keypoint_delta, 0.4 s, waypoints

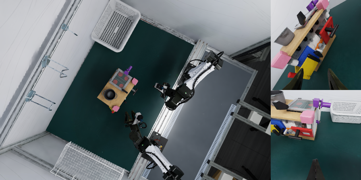R 135 1189 75, -80 49 35, 41 1 91, 0. L -40 1220 -106, -33 31 89, 78 62 7, 50. Camera 1378, 0 100 4, 100 0 0

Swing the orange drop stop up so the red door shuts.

R500499500499500499499500499 L485482439518490508487559473
